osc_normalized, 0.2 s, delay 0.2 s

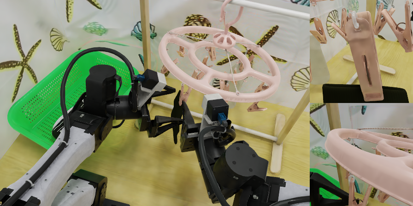R 178 16 296, 90 42 9, 43 -90 -3, 41. L 216 66 236, 39 -91 -13, -92 -39 -4, 89. Camera -222 12 780, 62 14 -77, 24 -97 1

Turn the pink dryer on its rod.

[-0.059, -0.154, -0.007, -0.015, 0.034, 0.126, 0.10, -0.006, 0.114, -0.011, 0.027, 0.064, 0.177, -0.94]
